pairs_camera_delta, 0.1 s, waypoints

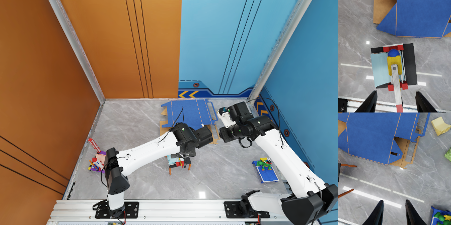R 265 105 757, -11 24 96, 94 -28 18, 34. L 53 179 729, -4 33 94, 100 -6 6, 55. Camera 875, -1 -65 -76

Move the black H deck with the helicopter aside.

R: position x=-5 y=-5 z=-4 rotation rx=+1.7 ry=-2.4 rz=+0.8 grip=+1 | L: position x=-2 y=-6 z=+11 rotation rx=+7.3 ry=-4.5 rz=-5.5 grip=+1
